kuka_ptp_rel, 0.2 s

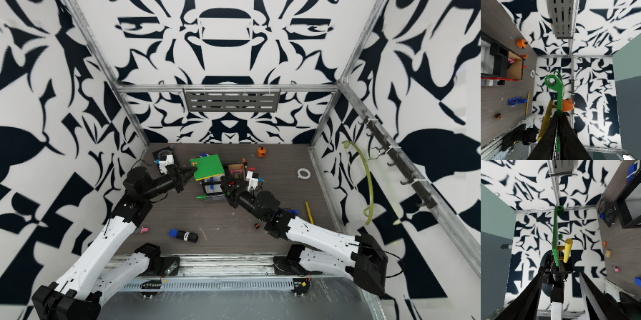R joints 56 60 36 28 5 93, 221 6 329, 62 78 6, -1 9 -100, 52. L joints -16 51 45 -1 38 -83, 266 119 349, 59 -81 -8, 0 -10 100, 6. Camera -129 -46 891, 63 -2 -77, -1 -100 1

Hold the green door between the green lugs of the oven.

R: PTP_REL {A1 -0.03, A2 0.12, A3 0.07, A4 0.03, A5 0.03, A6 -0.01}
R: GRIP(51.8)
L: PTP_REL {A1 0.02, A2 -0.07, A3 0.03, A4 0.04, A5 0.16, A6 0.09}
L: GRIP(0.0)
